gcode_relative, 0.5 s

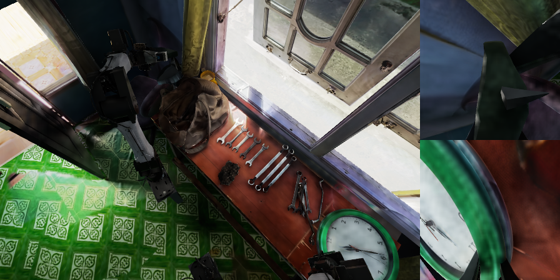R 387 -355 23, 47 -13 -87, -84 23 -49, 20. L 246 654 174, 82 30 -50, -28 -56 -78, 27. Camera 79 -73 851, 21 35 -91, 86 -51 0

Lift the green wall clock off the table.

T1 G91 G1 X0.0 Y0.4 Z-0.2 A0.0 B0.0 C0.0 S0.0
T2 G91 G1 X-5.8 Y11.8 Z-63.2 A-1.3 B-5.1 C1.3 S0.0
